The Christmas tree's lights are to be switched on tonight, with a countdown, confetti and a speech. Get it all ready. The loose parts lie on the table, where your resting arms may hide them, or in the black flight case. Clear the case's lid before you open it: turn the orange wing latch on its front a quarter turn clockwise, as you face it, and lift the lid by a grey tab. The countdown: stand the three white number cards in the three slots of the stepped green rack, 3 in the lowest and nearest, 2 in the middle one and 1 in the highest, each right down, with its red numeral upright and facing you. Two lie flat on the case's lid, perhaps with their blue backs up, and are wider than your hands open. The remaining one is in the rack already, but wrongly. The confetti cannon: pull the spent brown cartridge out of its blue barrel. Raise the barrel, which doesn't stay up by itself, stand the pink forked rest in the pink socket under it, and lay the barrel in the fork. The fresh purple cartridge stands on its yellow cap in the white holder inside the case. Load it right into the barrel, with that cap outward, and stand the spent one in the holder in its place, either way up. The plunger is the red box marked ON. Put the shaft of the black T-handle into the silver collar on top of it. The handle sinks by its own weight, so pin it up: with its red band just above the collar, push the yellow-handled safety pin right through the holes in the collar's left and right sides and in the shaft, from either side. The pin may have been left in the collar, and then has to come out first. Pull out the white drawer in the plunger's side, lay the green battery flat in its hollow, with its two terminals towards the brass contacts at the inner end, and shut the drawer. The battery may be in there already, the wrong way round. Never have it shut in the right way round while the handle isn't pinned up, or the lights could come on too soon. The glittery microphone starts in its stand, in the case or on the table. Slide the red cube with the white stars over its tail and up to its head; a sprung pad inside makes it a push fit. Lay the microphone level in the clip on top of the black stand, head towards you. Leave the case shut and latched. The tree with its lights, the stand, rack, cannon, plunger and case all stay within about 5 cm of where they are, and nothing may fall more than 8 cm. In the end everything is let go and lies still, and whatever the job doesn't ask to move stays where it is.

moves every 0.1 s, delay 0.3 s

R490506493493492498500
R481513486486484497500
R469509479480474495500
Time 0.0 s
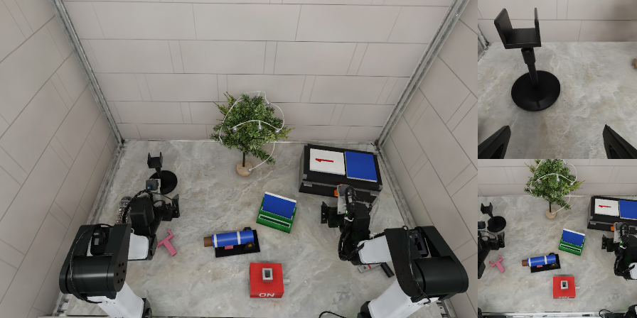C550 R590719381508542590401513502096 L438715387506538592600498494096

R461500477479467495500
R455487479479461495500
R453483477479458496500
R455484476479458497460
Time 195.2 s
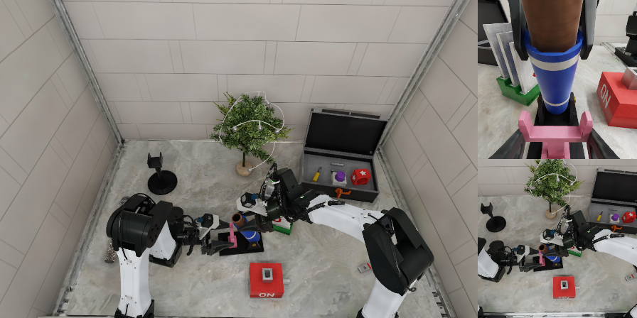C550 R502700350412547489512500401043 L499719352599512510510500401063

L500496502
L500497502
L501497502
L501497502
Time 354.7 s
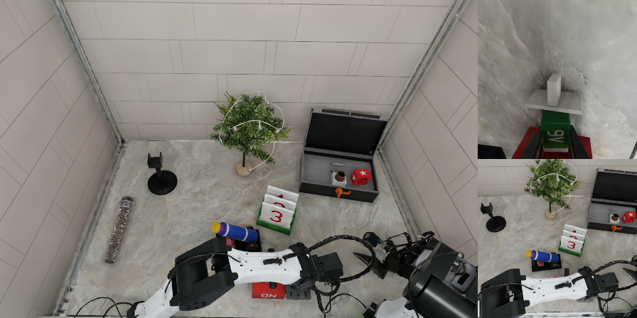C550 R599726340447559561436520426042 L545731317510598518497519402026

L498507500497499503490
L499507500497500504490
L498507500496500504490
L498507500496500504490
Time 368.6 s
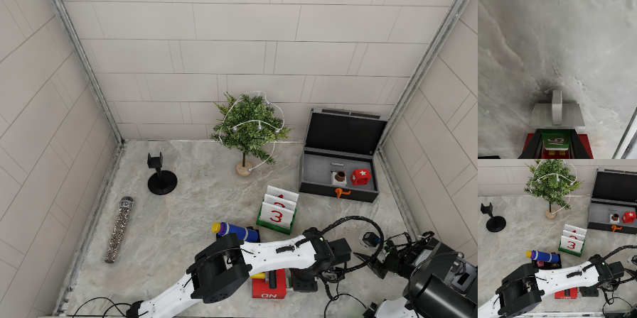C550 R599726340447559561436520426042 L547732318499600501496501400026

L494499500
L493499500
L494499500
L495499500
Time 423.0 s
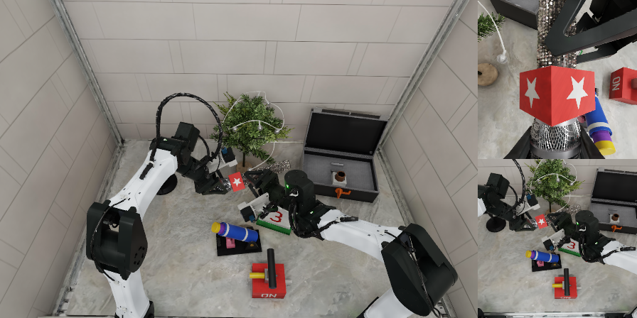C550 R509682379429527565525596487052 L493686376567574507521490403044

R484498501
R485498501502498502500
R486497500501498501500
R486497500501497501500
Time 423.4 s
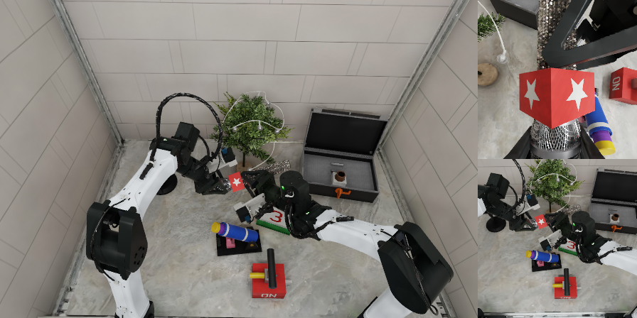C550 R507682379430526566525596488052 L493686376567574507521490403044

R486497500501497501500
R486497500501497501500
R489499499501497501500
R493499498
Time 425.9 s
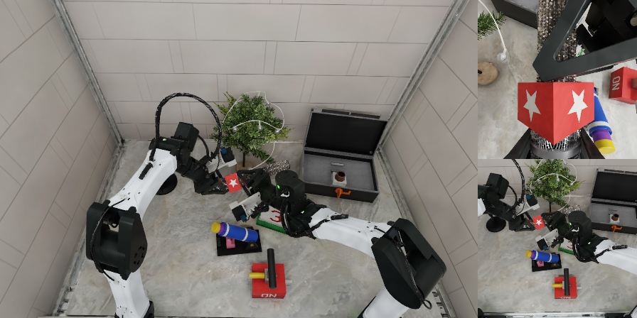C550 R504682380429525565524597490052 L493686376566574507521490403044

R541494479499503498500 L500500499500501501490
R547497481497506497504 L486502493499502501490
R550499484496508497500 L473504487499503502490
R561498496490515500500 L454505478498502502490
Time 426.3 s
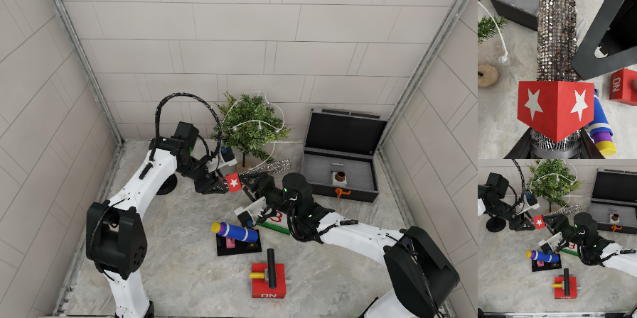C550 R507678371423523559523597491052 L493686376568573507520491403044

R571498506484521504500 L438507472497501503490
R582497521477530509500 L431506467496498503490
R587499529472535513500 L432506465495496503490
R588504535469538516500 L433506464493489503490
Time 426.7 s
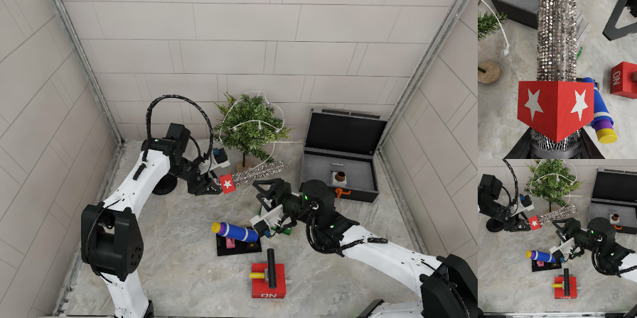C550 R520673365424523561520597487055 L483686374568573508520493402044

R587503538469540519500 L434505465492484503490
R584498540471541522500 L434504468490475503490
R583496541473541523500 L435503471488468503490
R583499544475542524500 L443503480486462503490
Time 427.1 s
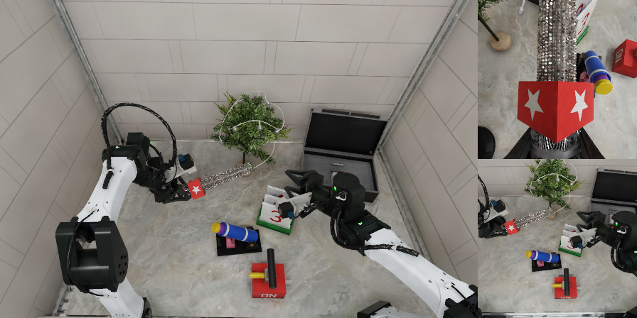C550 R543671373441529575497592461055 L459686369565574518532495406044

R584506547474543524500 L450504488485457503490
R584509548475543525500 L460506499485455502490
R584507549477543526500 L464507508486453503490
R585505549481542526500 L467507518487450503490
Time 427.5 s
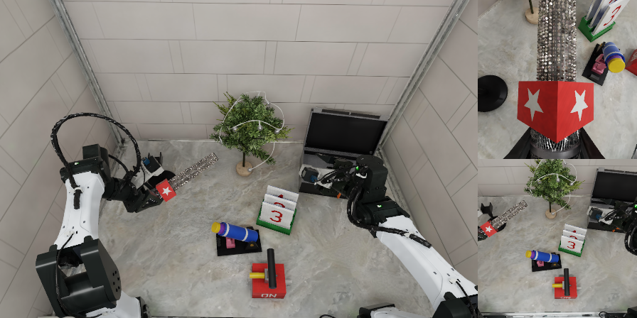C550 R563667386459534584461577450055 L440683365555576536563491422044

R586505547483542526500 L468508525488449503490
R586505545485541526500 L473509534489449504490
R586506544486540527500 L476509540490450504490
R587506542488540527500 L479511546491454505490
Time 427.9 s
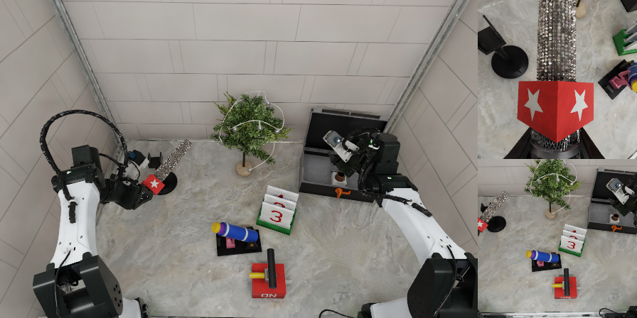C550 R583666402477542588428553456055 L434683369537580548588487455044

R588508541489540527500 L478511551493458506490
R588511538491539526500 L480511550495466506490
R587513537492538525500 L483511547497472507490
R580515532494533521500 L484512538499480507490
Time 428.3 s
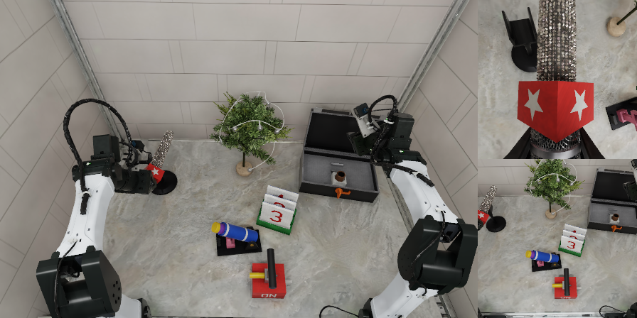C550 R603665419491545589406527477055 L434685380518585549598485490044

R573515528495530517500 L484514532500486507490
R559515520496523511500 L483516520500490506490
R548513515497519506500 L482516514501491507490
R538511505496515502500 L484514509501493507490
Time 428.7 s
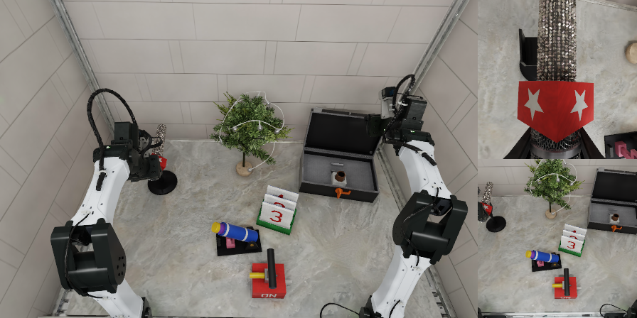C550 R621666433502546589400503501055 L435689392510587548599485506044

R534508498496513500500 L484516505499493507490
R532507493496512498500 L485517502498494506490
R532507492496512498500 L486517501497494506490
R532507492496512498500 L486516501497494506490
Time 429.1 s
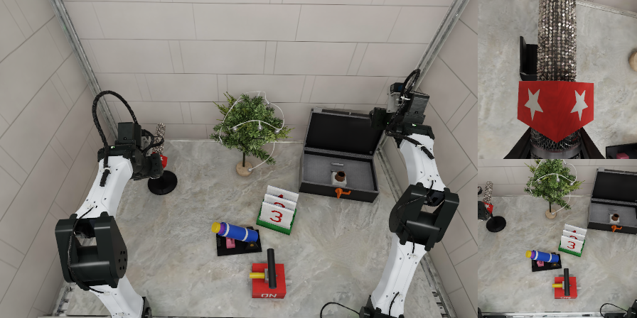C550 R626668439504547588400497506055 L434692394509586550599485508044

R532507492497512497500 L485513501497494506490
R529506494497511497500 L485512502498494507490
R522505496498508498500 L485512501498494507490
R511504498498505498500 L485512501497494507490
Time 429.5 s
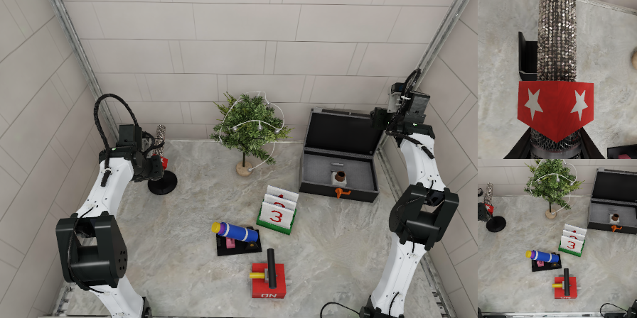C550 R628668438507548588401497509055 L434693394509586550599485508044

R503503500 L486511501497494506490
L487509501498495506490
R498499501 L490507501498496505490
R497499501 L493504500499497503490
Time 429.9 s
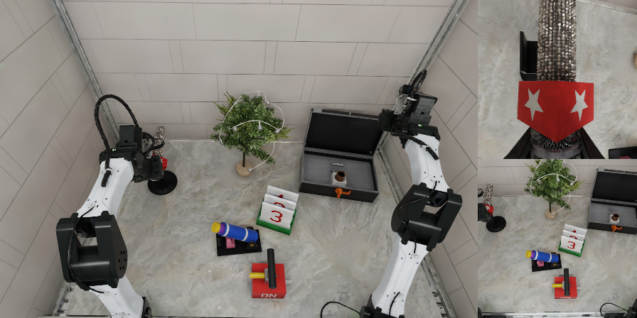C550 R634669436514550586401499517055 L433694394507587550599487509044

R498499501 L496502500
R498499501 L498501500
hold
hold
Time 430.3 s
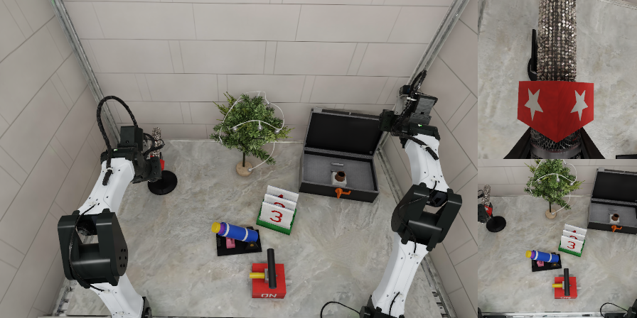C550 R635670436515550585402499518055 L431696395502587549599491513044

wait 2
L498500500501502500490
L496500500502504500490
L497500499502504500490
L498499499501503500490
L500496500502503500490
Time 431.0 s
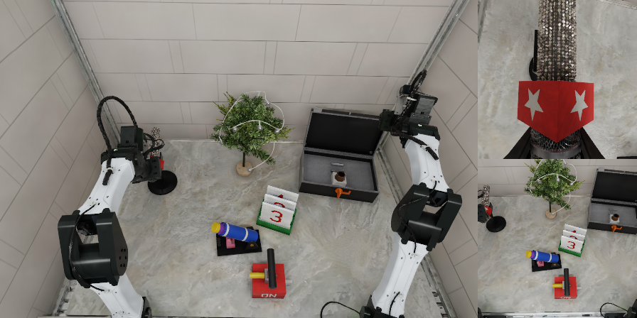C550 R635669436515550585402499518055 L431697395501587549599491513044

L501494501502503499490
L501496501502502499490
L500498501
L500500501
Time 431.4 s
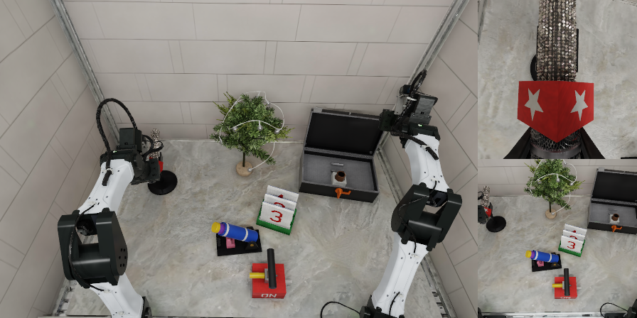C550 R635669436515550585402499518055 L430698394501587549599492512044

L500501500
L500502500
L500501500
L500501501
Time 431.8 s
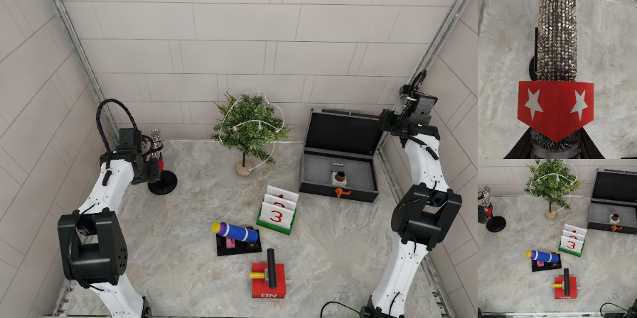C550 R635669436515550585402499518055 L430698395502587549599491512044

L500501501
L500502501
L500505501
L500507500
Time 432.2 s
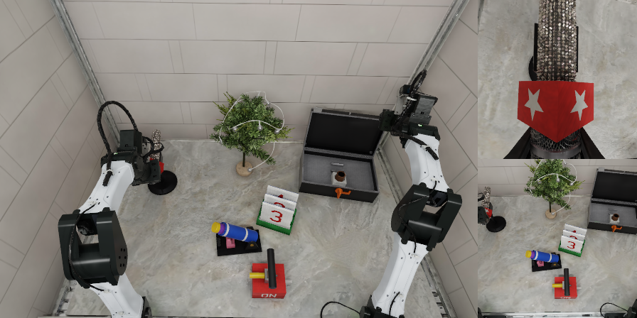C550 R635669436515550585402499518055 L430699395502587549599491512044

L500510499
L500507500
L500503500
L500502497
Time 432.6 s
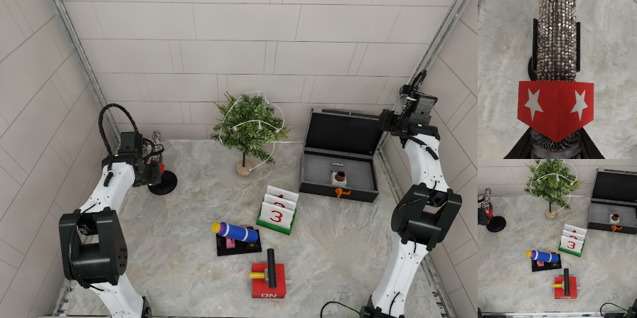C550 R635669436515550585402499518055 L430702395502587549599491511044

L500502496
L500502496
L500502496
L500502496
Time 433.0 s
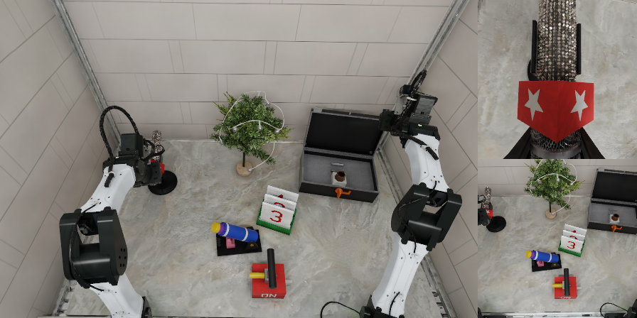C550 R635669436515550585402499518055 L430702395502586551599491511044

L500502496
L500502496
L501502496
L501502496
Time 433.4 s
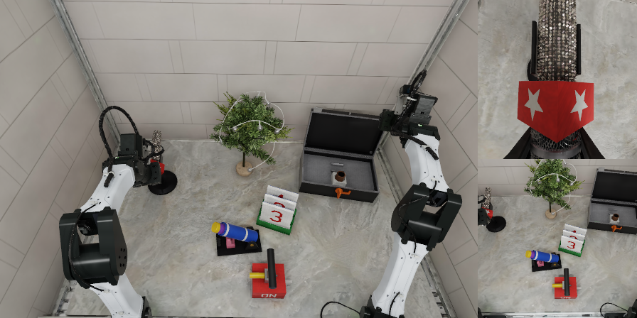C550 R635669436515550585402499518055 L430702396503586551599490510044

L500502496
L500502496
L500503496
L500503496
L500504496
L500505496
L500505496
L500505497
L500505497
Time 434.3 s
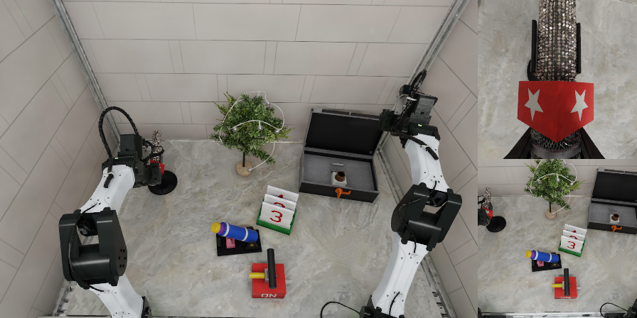C550 R635669436515550585402499518055 L430702395503586552599490510044

L500504497
L500504497
L500504497
L500504497
L500504497
L500504497
L500504498
L500503499
L500503499
L500503499
L500503499
L500503499
L500503499
L500503499
L500503499
L500503499
L500502499
L500501499
L500500498
L500500498499500500524
L500500498499500500524
L500499501500500500518
